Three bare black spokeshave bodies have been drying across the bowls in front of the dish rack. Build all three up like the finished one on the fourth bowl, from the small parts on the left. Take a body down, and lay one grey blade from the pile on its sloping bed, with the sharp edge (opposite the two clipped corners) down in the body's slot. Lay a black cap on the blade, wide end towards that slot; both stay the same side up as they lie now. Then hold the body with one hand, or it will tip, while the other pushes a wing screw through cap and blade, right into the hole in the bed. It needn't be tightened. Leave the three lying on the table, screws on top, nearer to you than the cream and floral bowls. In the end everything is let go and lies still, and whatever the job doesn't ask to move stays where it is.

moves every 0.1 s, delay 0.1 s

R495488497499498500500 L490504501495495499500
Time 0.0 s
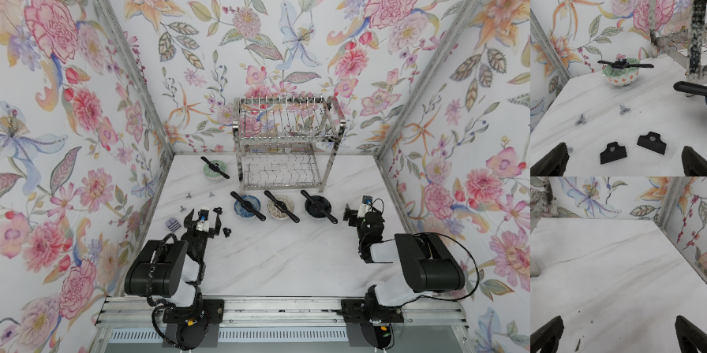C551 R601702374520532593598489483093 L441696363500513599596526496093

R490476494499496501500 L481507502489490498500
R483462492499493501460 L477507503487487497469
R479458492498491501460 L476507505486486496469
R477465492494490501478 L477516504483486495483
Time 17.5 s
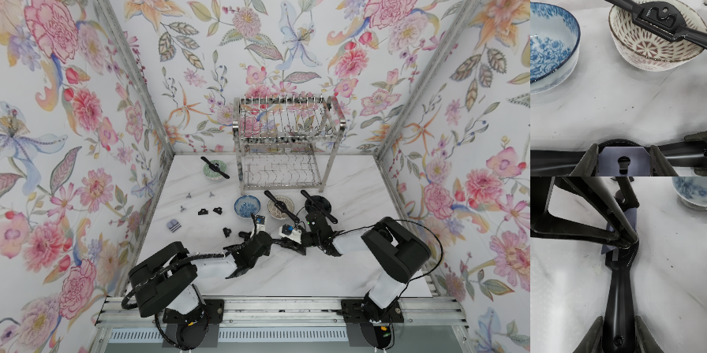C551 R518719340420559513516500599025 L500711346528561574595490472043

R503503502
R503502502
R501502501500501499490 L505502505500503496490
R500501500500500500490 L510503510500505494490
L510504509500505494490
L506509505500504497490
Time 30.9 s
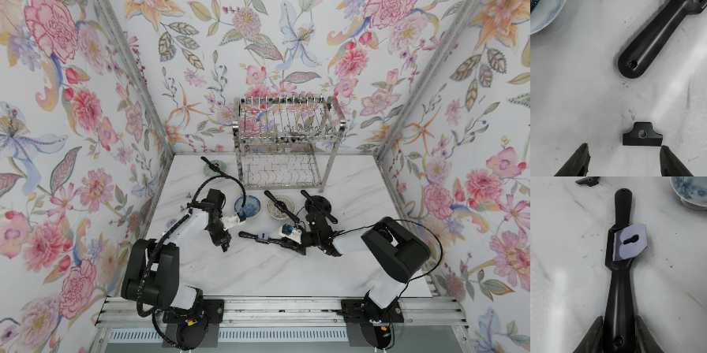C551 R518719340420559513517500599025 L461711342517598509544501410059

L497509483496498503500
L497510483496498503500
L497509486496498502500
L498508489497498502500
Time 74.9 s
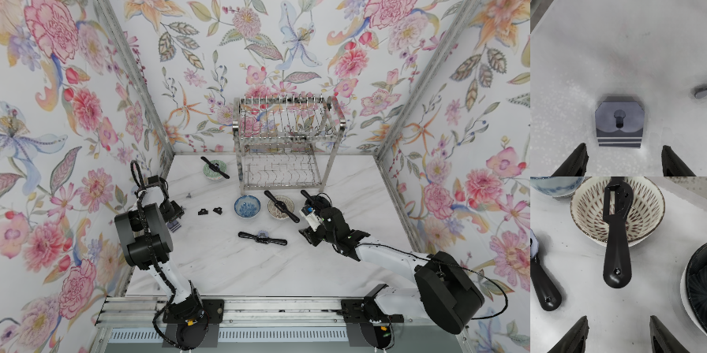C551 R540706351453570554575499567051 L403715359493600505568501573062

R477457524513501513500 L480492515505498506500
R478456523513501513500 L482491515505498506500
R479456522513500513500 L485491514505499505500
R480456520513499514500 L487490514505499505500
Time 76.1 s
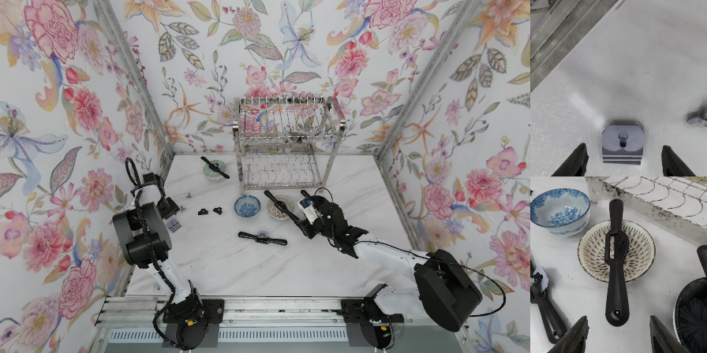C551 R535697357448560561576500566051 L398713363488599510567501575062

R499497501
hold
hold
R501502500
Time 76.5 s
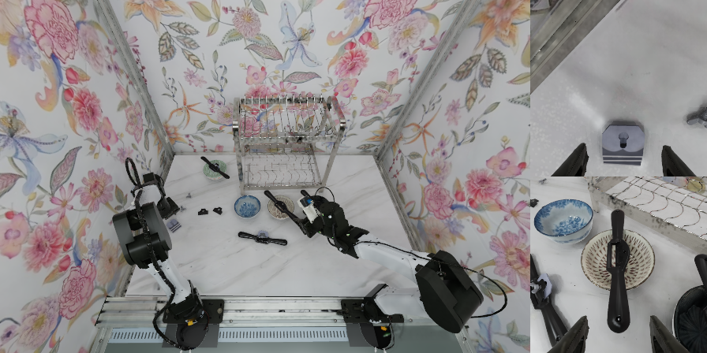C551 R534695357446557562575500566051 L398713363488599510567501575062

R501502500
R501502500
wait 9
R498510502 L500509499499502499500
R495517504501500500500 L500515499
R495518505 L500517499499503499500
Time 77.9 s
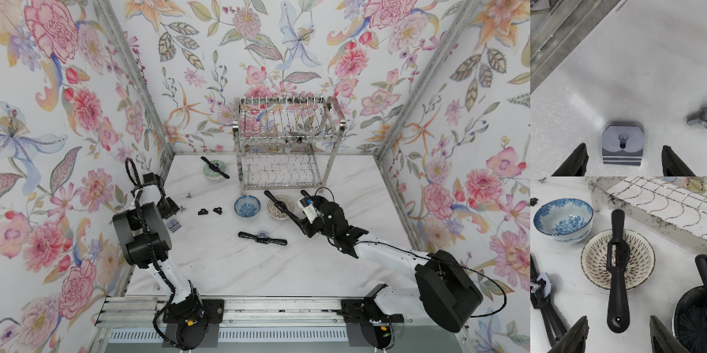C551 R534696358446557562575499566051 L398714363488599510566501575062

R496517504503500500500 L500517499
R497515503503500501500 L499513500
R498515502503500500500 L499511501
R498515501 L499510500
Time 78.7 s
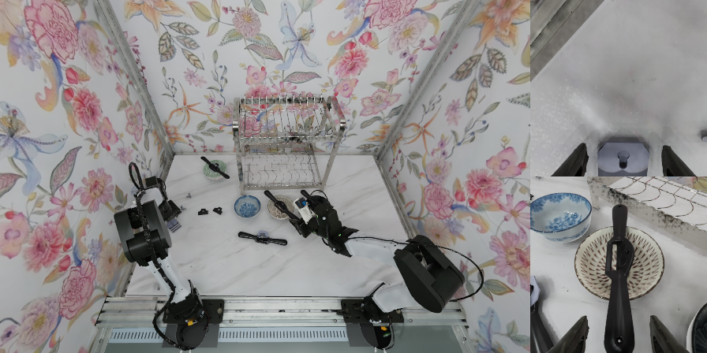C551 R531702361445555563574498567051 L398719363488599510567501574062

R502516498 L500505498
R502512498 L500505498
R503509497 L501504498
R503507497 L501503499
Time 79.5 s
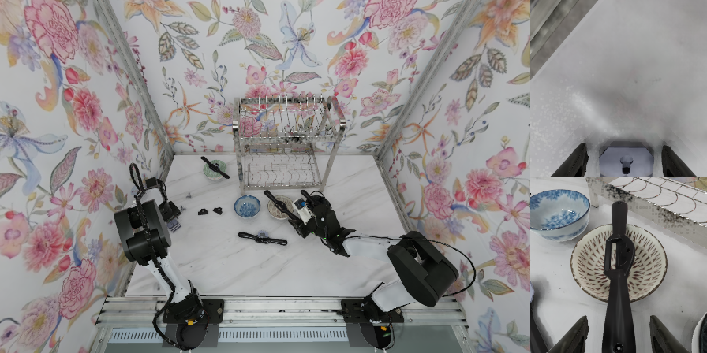C551 R530704361445555563574498567051 L397720363488599509568502573062

R502505498
hold
hold
hold
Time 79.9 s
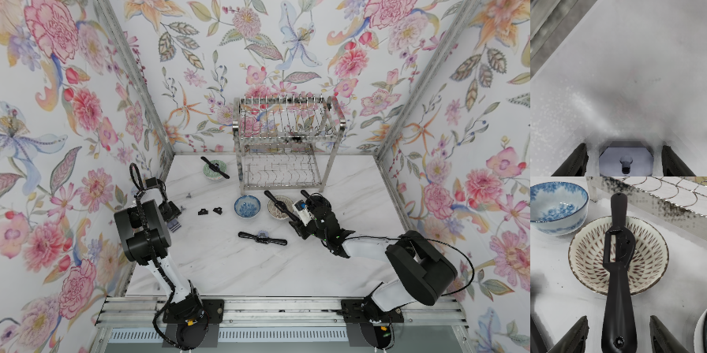C551 R531706361446556563575497567051 L398720363488599509568501573062

hold
hold
R500501499500500500462 L500499500501500500469
R500501500500500500462 L500499500501500500469
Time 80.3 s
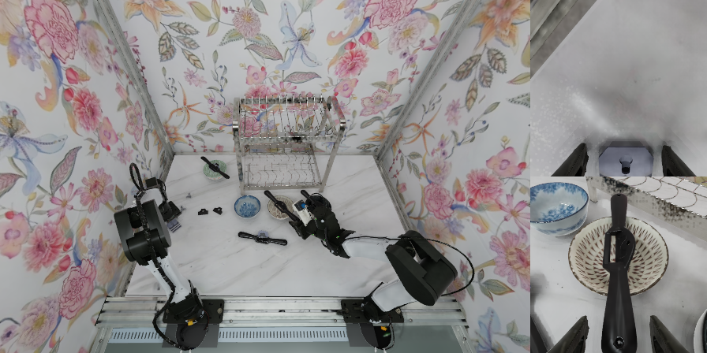C551 R531706361446556563575497567042 L398720363489599509568501573055

R500500500500500500479 L500500500500500500483
R500500500500500500488 L500500500500500501489
R500500500500500500488 L500500499500500501489
R500500500500500500488 L500499500500500501489
R500491500 L499492501502500501490
R500482500 L499485503504500502490
R500468500 L499479503504500502490
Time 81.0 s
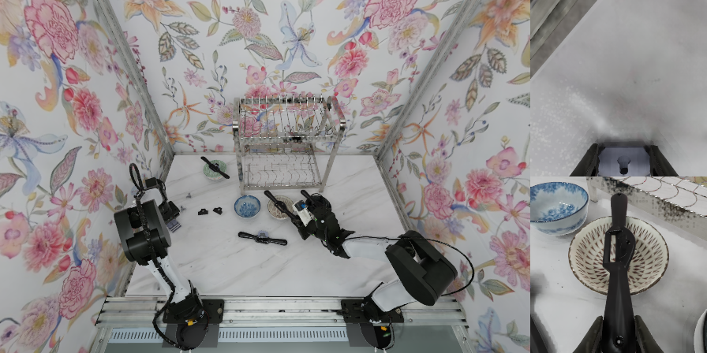C551 R531706360446556563575497567025 L398720363489599509568501573043

R499454500500498500490 L499472503504500502490
R493450490502493501490 L503468501504501502490
R487451480503488503490 L508466500505502503490
R484459469502484503490 L511465501505503503490
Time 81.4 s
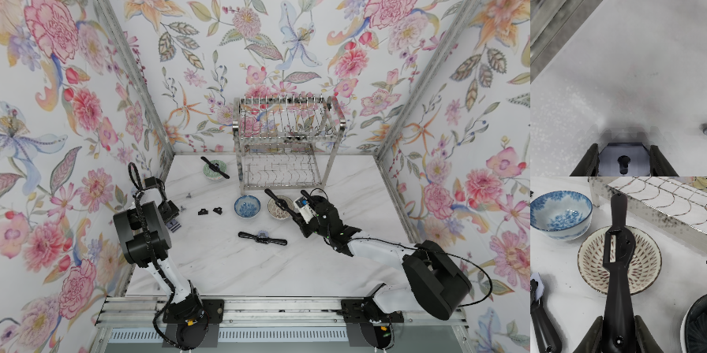C551 R532698358446558561573497568025 L398717362488599510568501573043

R481476463501482502490 L522470496506505504490
R480487462501481502490 L535479489506508504490
R480494461502480503490 L544484485506510504490
R487497471501485502490 L528485493506507504490
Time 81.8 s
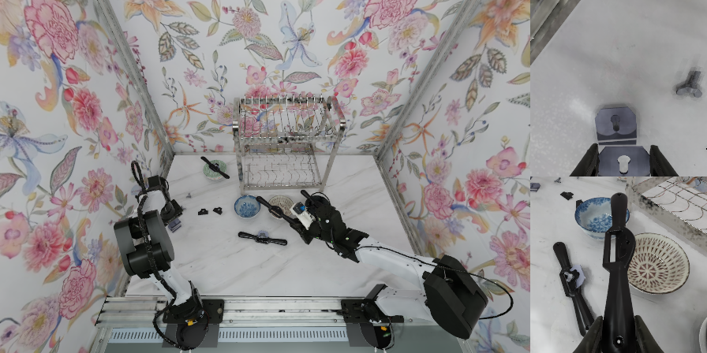C551 R527694348437558551561497579025 L406712359487598515573499568043

R488501473501485503490 L524484498508507505490
R486501475503484504490 L526486498510508506490
R484505469503481505490 L535487491510510506490
R484497477504484506490 L527486496509507505490
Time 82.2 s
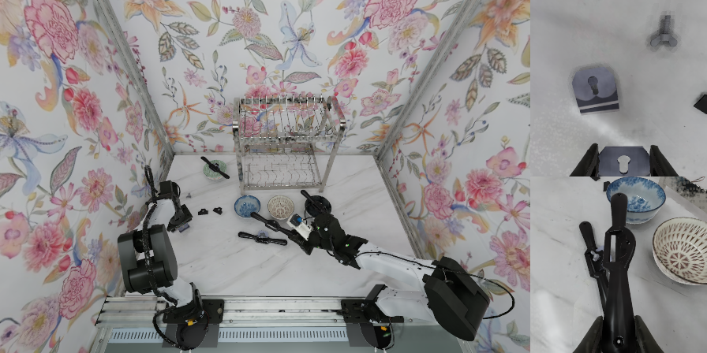C551 R525701337431562538548499588025 L419710354487597521581498558043

R482498480505484507490 L524484499511507505490
R480502480505483508490 L526486498512507506490
R480511474504481507490 L534488492512510506490
R481515474503481507490 L539485493513512505490
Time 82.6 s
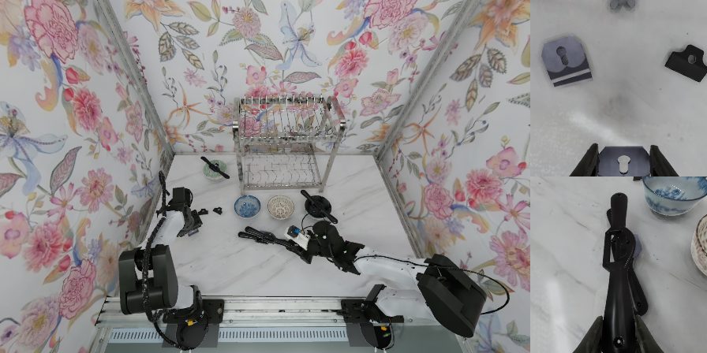C551 R522706331427562530537499593025 L427709350487595528587497550043

R481511479504483508490 L537484495515511505490
R481506485505485509490 L534485495514510504490
R483501492506489510490 L535486494514510504490
R485498497506492510490 L535486495515510503490
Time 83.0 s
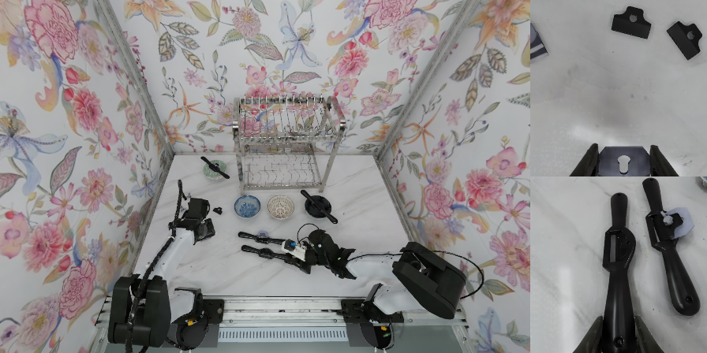C551 R520718323424562518523501597025 L443707345491591541595495532043

R488499500505494509490 L534487495515509502490
R490502499503496507490 L534486495515508501490
R493505499502496505490 L535485496515508501490
R496507498501497503490 L535485497515508500490
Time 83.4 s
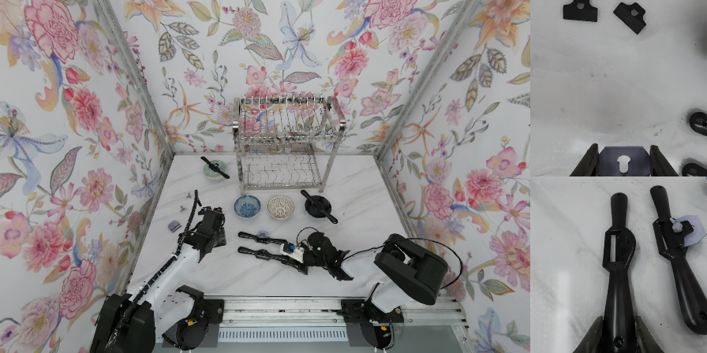C551 R518719324420558518521498598025 L454706340496587549598495517043

R498506497500497502490 L535485496515508499490
R501506496 L536485495516507498490
R502506495 L538484495516507497490
R503507495497499498490 L539484496516507496490
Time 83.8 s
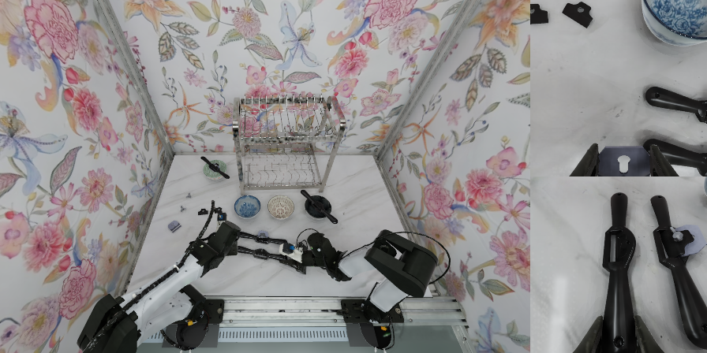C551 R516719324418554518519496598025 L467705335505582557600494500043

R503507495497499498490 L539484497516506496490
R503507495497499498490 L540484497515506495490
R503507495497499498490 L528486501512502495490
R503506495497499498490 L528487501512501495490
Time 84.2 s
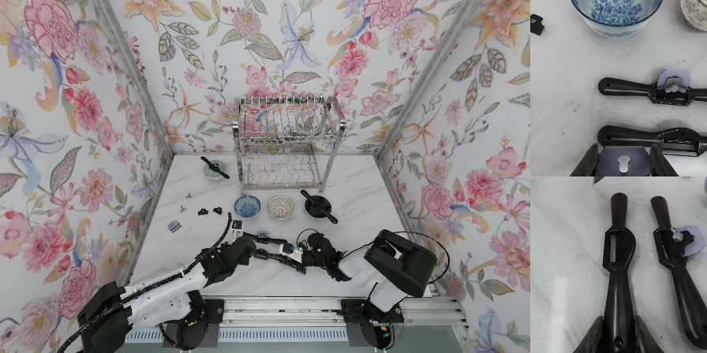C551 R516719324418553518519496598025 L480704330515576563599494485043

R503506495497499498490 L532487499512502494490
R503506495497499498490 L541489495513505494490
R503506495497499498490 L530488499511502494490
R503506495497499498514 L527490502510500493490
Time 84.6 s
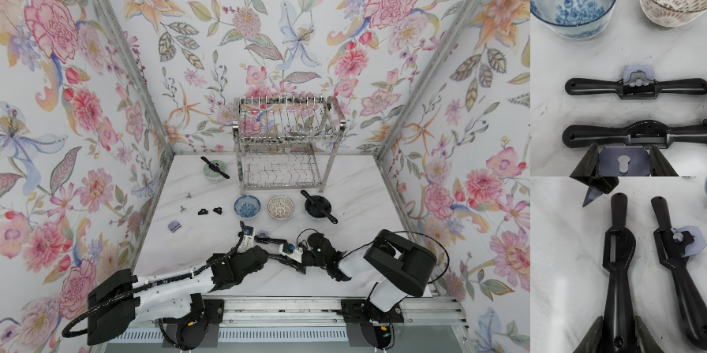C551 R516719324417553518519496598025 L490705327521572566597494476043

R503506496498499498500 L525491503510500492490
R503506496498500498500 L527494502509501493490
R504506497498500497490 L523493502508500493490
R504506498498501497490 L516494506507499494490
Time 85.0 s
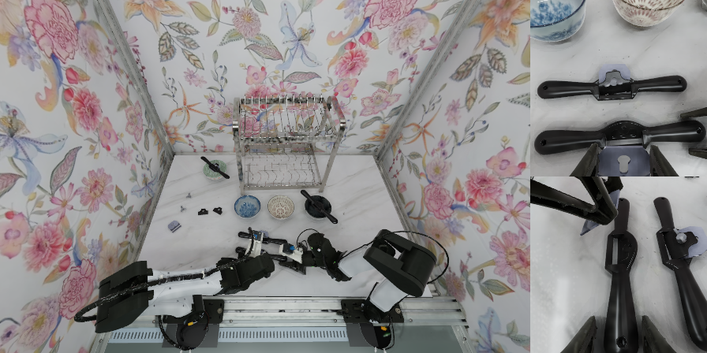C551 R516719323417553516517497598036 L496707325525568568596493471043

R504506499499501497495 L511496508507498494490
R504505502500502497500 L508499508506498495490
R504505502500502497500 L506499507505498495490
R504505501500502497471 L506497507505498495490
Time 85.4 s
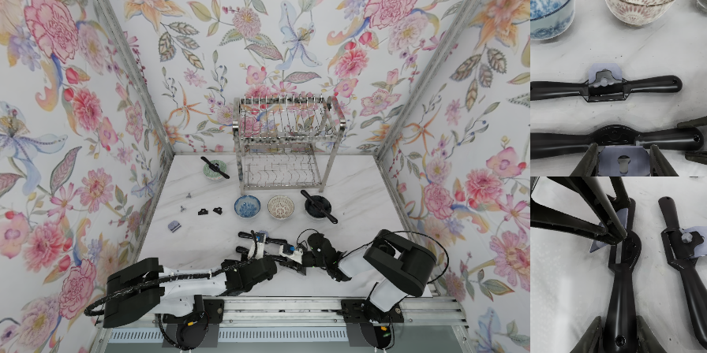C551 R516719322416553515516498599028 L498709326527567569595492471043

R504505501499502497471 L507496507505498495490
R504505502500502497475 L507497507505499496490
R504505501500502497475 L506498508505499497490
R504505501500502497475 L505495507505499497490
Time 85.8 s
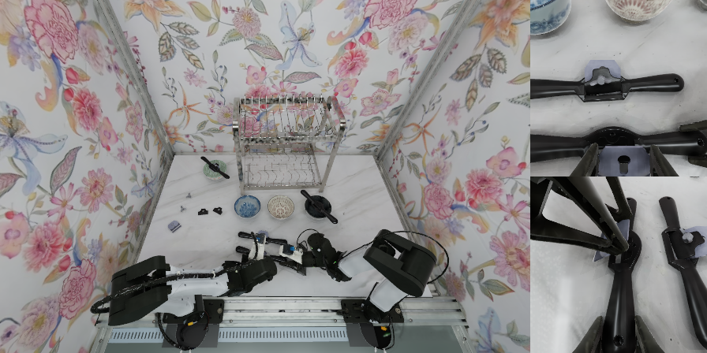C551 R516719322416553514516498599026 L499712326528566570595491471043

R504505501500502497490 L505492507505499497490
R504505502500502497490 L504490506504498497490
R504505502500502497490 L503491506504498497490
R504505501500502497490 L503491506504498498490
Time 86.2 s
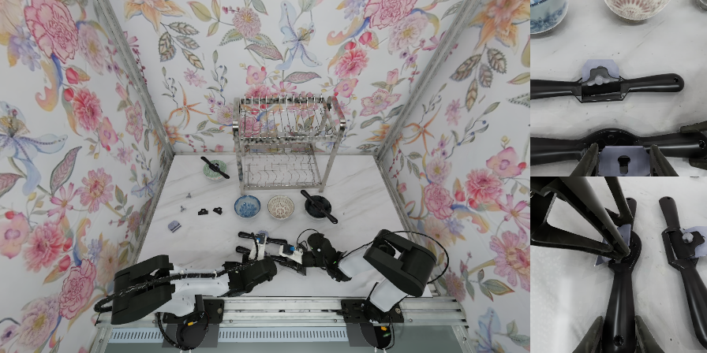C551 R516719322416553514516498599026 L499712326528565570595490470043

R504505501500502497490 L503491506504498498490
R504505502500502497490 L502492505504498498490
R504505502500502497490 L502493504503499498490
R504505501500502497490 L502495503
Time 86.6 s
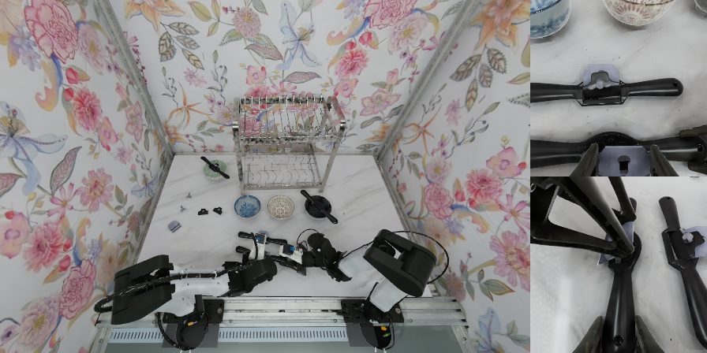C551 R516719322416553514516498599026 L500711327528564572595490471043

R504505501500502497490 L502496502
R504505502500502497490 L501498501
R504505502500502497490 L501498500
R504505502500502497490
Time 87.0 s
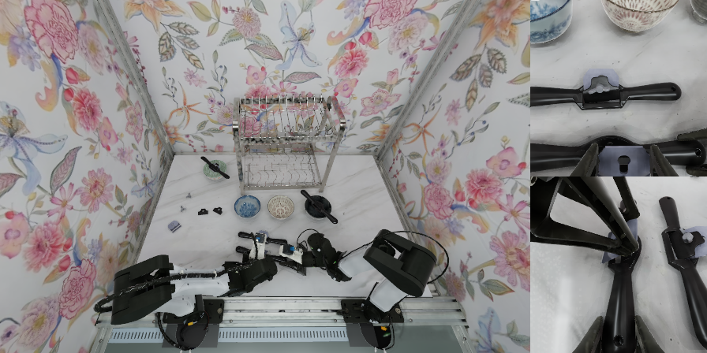C551 R516719322416553514516498599026 L500711328529562573595489471043

R504505501500502497490
R504505501500502497490
R504505502500502497490
R504505502500502497490
R504505501500502497490
R504505501500502497490
R502504501500501499490 L503501506499505499490
R500504500500500500490 L504503513499510497490
R500504500 L505504510499510497490
R500504500500500500514 L507507501498510498490
R500504500 L509507494498508499490
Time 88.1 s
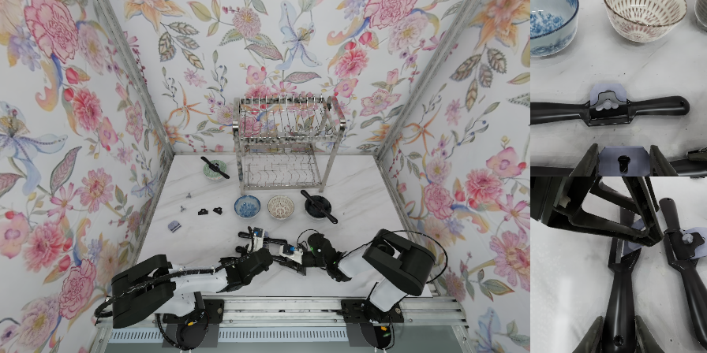C551 R515719322416552515516498599026 L499710333531561573595488470043

R500504500 L507510494498506499490
R501505498498500499490 L504514494498505499490
R501504498498500499461 L501517494498504500490
R501502499499500499466 L499517494497504501490
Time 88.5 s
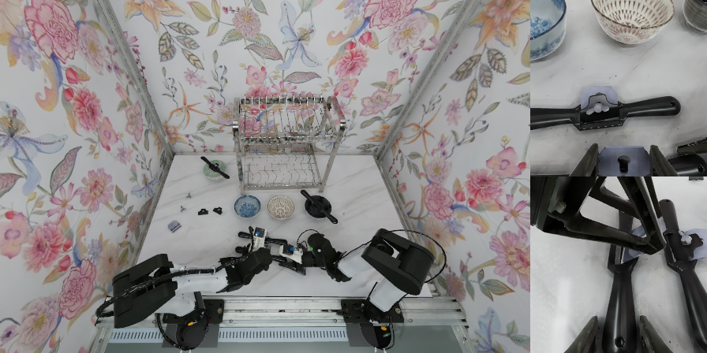C551 R515719322416552514515497599030 L501710333534560572593487466043

R501502501499501498475 L498513495497503500490
R501502501499501498475 L497511496498503500490
R502502502499502498475 L494511496497503500490
R502502502 L493511496497503500490
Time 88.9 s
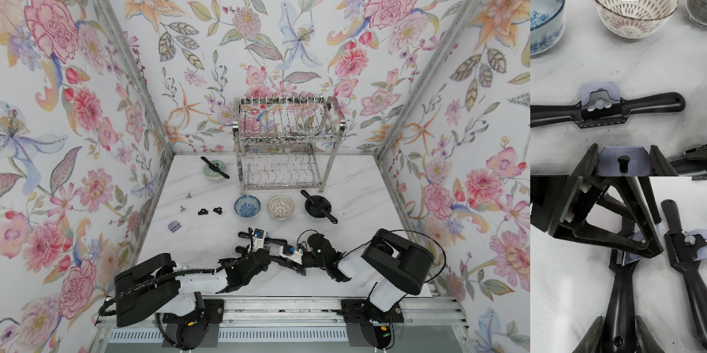C551 R515719322416552514515498599026 L500712333534561572593488466043

R502502502 L494508497498503500490
R501502502 L495506496498503499490
R501502502 L497506496498503499490
R501502501 L497507496498503500490
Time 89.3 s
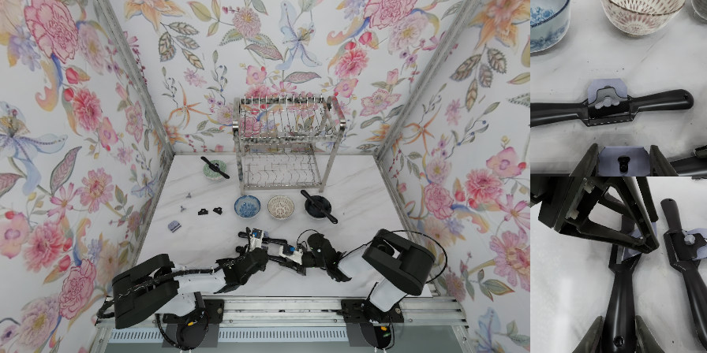C551 R515719322416552514515498599026 L498713333535561571593487465043

R501502501 L497508496
R500501502 L497508496
R500501502 L497507496
R500501502 L497508496
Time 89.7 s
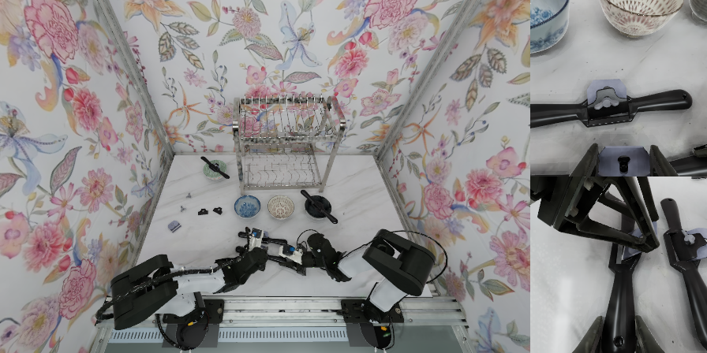C551 R515719322416552514515498599026 L498713333536561571592487464043

R500501502 L497507496
R500501502 L497506497
R500501502 L497504498
R500501502 L498503499
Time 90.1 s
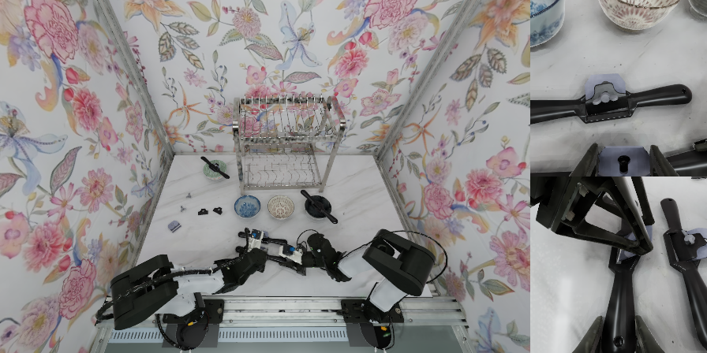C551 R515719322416552514515498599026 L498714332538562569592486463043

R500501502 L498502500
R500501502 L498502500
R500501502 L498502500
R500501502 L498502500
R500501502 L498502500
R500501502 L498502500
R500501502 L498502500
R501501502 L498502500
R501501502 L498501500
R500501501 L498502500
R500501501 L498502500
R501501502 L498501500
R501501502 L498501500
R501502501 L498501500
L498501500
R501502501 L498501500
R501502501 L498501500
R501502501 L499500500500500500514
R501502501 L500499499500500500510
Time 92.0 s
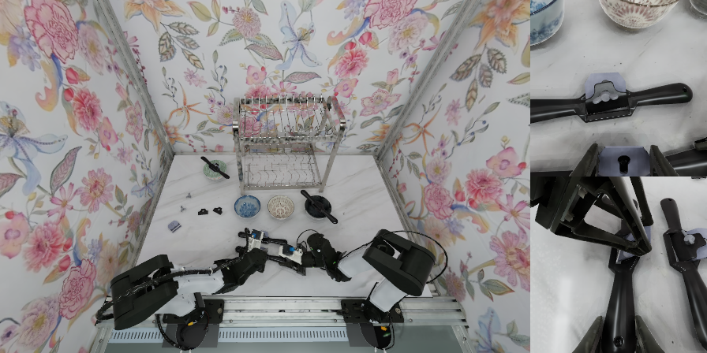C551 R515719322416553514515497599026 L498714332537562569592486463044

R501502501 L501499499500500500506
R501502501 L508493499501502496500
R501502501 L511484499502502494500
R501502501 L511478497502502494500
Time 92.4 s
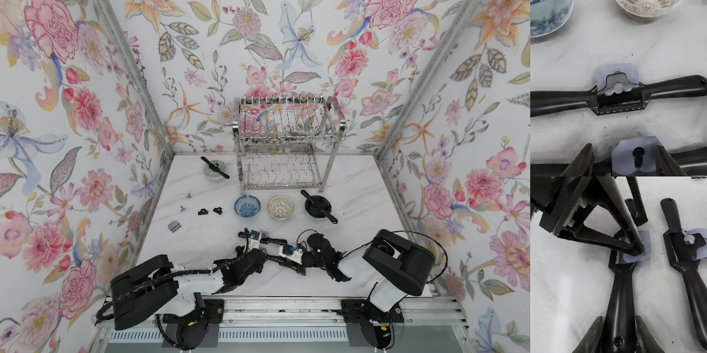C551 R515719322416553514515498599026 L495717331533565568593490465052

R501502501 L502471497500503495500
R501502501 L495467499499503495500
R501502501 L487471506496505497508
R501502501 L482479512493508499508
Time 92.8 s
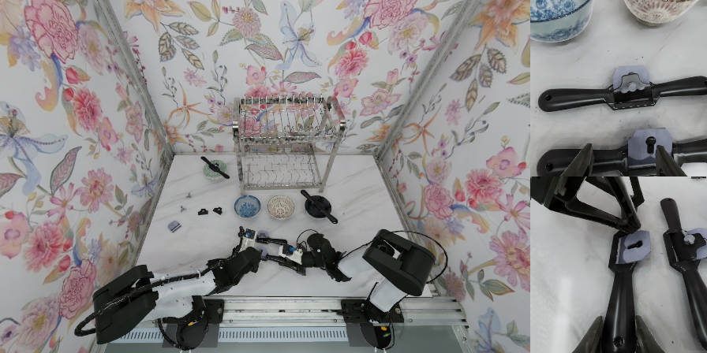C551 R515719322416553514515498599026 L488711332530566569594490468054

R501502501 L481487514491511501505
R501502501 L485489514490514501500
R501502501 L490487517490517501500
R501502501 L493484521491518500500
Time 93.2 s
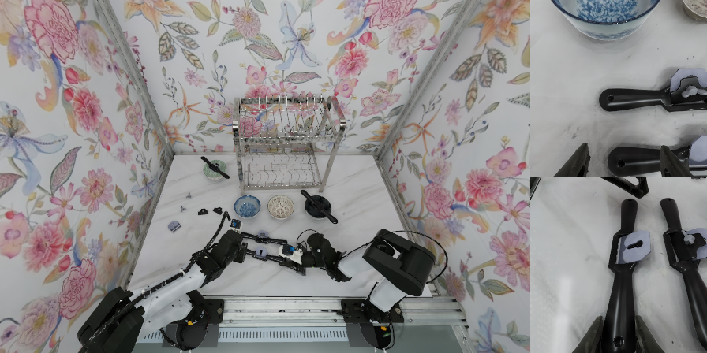C551 R515719322416553514515498599026 L474712337523576561596494472059

R501502501 L494485526492518500500
R501502501 L495486528492519500500
R501502501 L495487531493518500500
R501502501 L495486536494518500500
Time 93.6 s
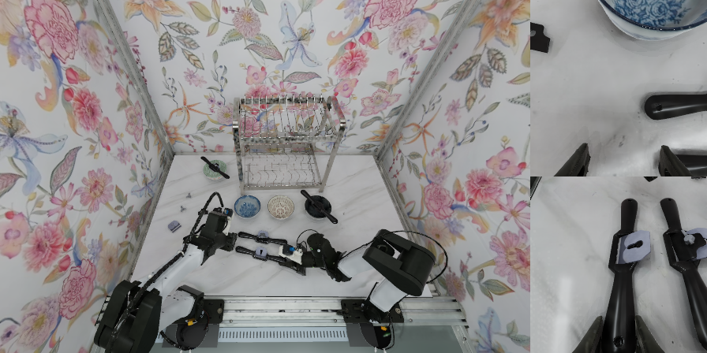C551 R515719322416553514515498599026 L464712344520586547595496468059

R501502501 L495486539495517500500
R501502501 L494487541495516501500
R501502501 L495488542495514501500
R501502501 L495490543495513502500
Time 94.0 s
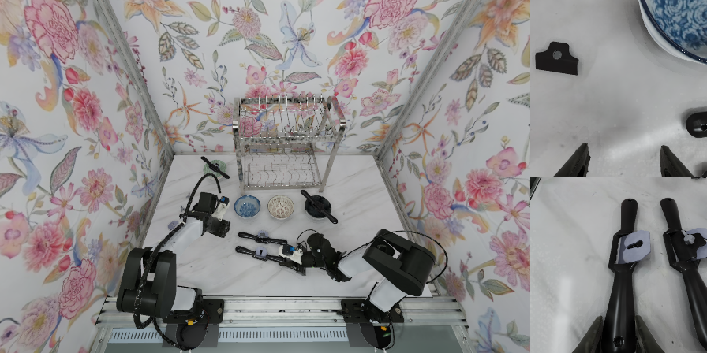C551 R515719322416553514515498599026 L456712355517592534592497461059

R501502501 L495492543495511502500
R501502501 L500493532498509500500
R501502501 L501494529499508499500
R501502501 L502494527500507499500
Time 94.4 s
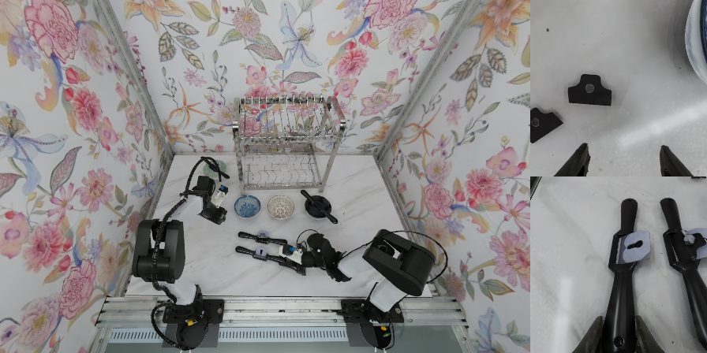C551 R515719322416553514515498599026 L451712365514596525589498455059

R501502501 L502494532500505500500
R501502501 L502495531501504500500
R501502501 L504495525502504499500
R501502501 L505495522502503498500
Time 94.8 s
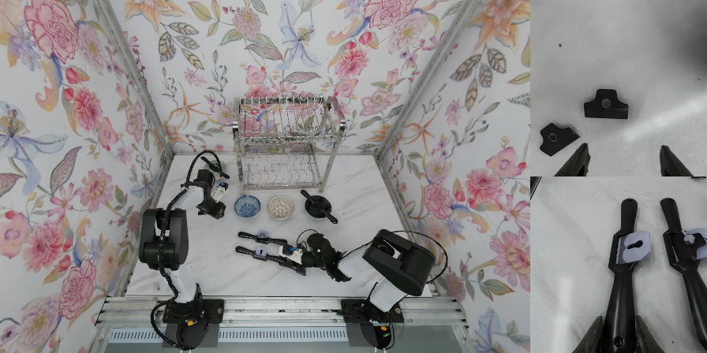C551 R515719322416553514515498599026 L449713371512597520588499452059

R501502501 L506496521503503498500
R501502501 L507496522503503498500
R501502501 L507497522504503498500
R501502501 L507497522504502498500
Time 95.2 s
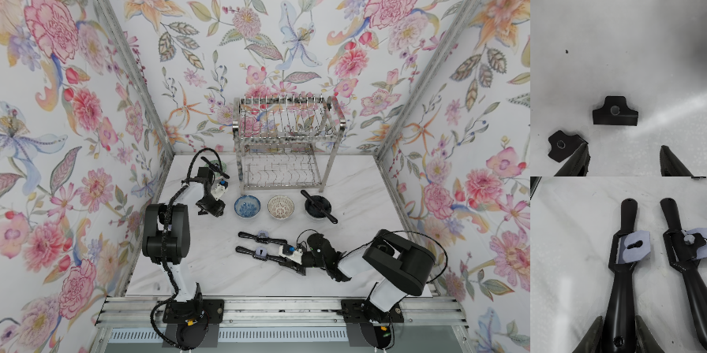C551 R515719322416553514515498599026 L447714373510598517587499451059

R501502501 L507496523504502498500
R501502501 L508495521504502497500
R501502501 L509494518505502497500
R501502501 L509494515505502496500
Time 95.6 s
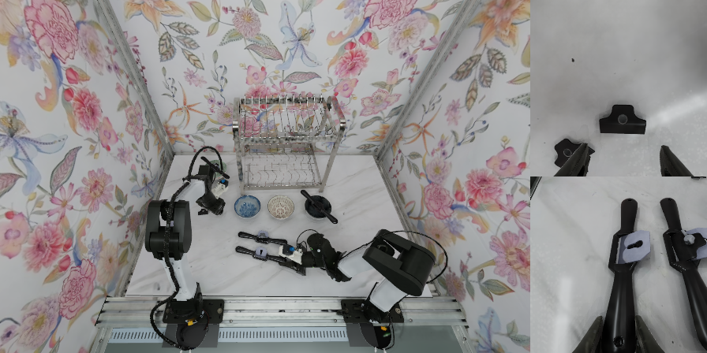C551 R515719322416553514515498599026 L447715375509598516587500450059

R501502501 L510494514505501496500
R501502501 L510493514505501496500
R501502501 L510493514505501496500
R501502501 L510494514505501496500
R501502501 L510495512504501496500
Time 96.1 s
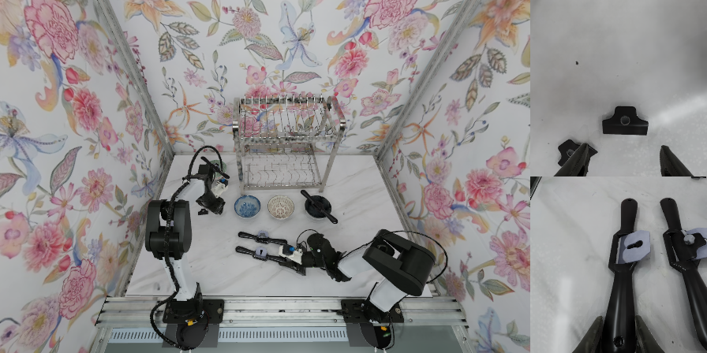C551 R515719322416553514515498599026 L447714377509598517586500450059

R501502501 L508498508502501497500
R501502501 L505499504
R501502501 L503500501
R501502501 L502500500
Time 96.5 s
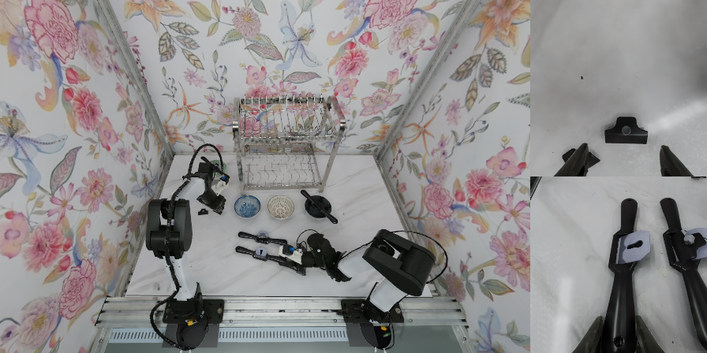C551 R515719322416553514515498599026 L448713379512597519586499449059

R501502501
R501502501
R501502501 L501506498
R501502501 L500510498
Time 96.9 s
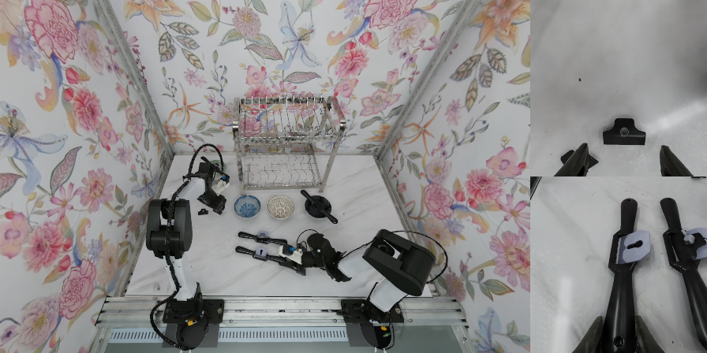C551 R515719322416553514515498599026 L448713379513597520586499449059

R501502501 L500514497
R501502501 L499517494
R501502501 L499516492
R501502501 L499515493
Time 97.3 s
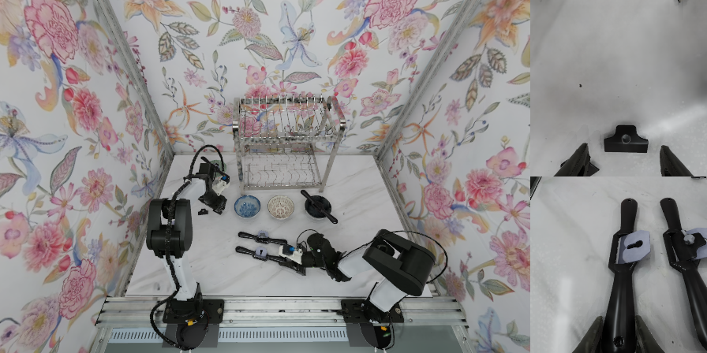C551 R515719322416553514515498599026 L449715380513597521586500449059

R501502501 L499515494
R501502501 L499516493
R501502501 L499517492
R501502501 L499513492
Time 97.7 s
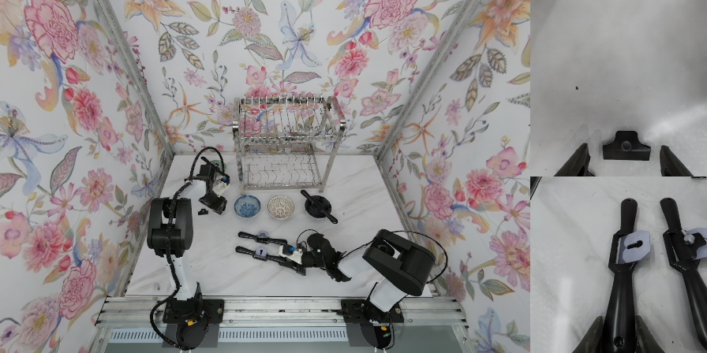C551 R515719322416553514516498599026 L449717380513597521586500449059

R501502501 L499510493
R501502501 L499508493
R501502501 L499508492
R501502501 L499508492
